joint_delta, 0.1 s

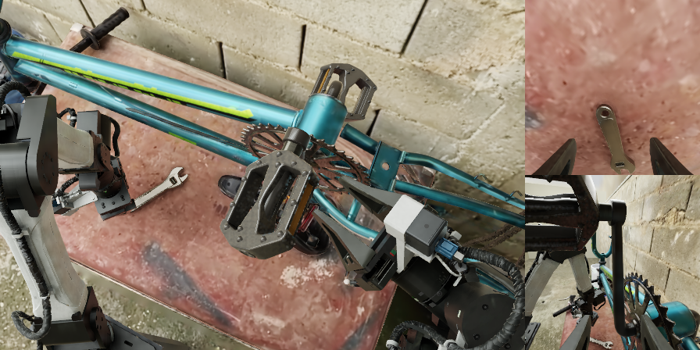R joints 11 70 42 47 -67 15, 276 -24 546, 20 97 13, 98 -21 4, 44. L joints 32 124 47 -11 0 -108, 243 381 64, 2 1 -100, 65 76 2, 65. Camera 96 -27 1075, 30 15 -94, 46 -89 0

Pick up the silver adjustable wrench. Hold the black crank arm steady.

R508523527513497502499 L489532518498499485501
